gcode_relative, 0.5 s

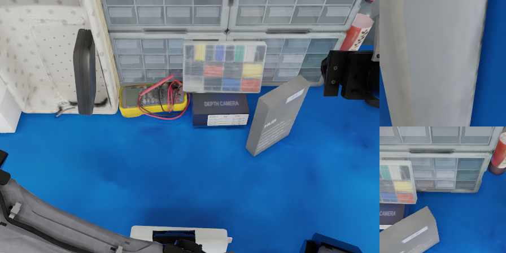R 273 -274 317, 84 1 -55, 0 -100 -1, 92. L 41 22 91, 54 0 -84, -84 2 -54, 59. Camera -126 3 704, 58 -1 -81, -1 -100 1

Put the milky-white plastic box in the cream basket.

T2 G91 G1 X5.9 Y-8.0 Z-14.8 A5.4 B16.6 C2.7 S70.8
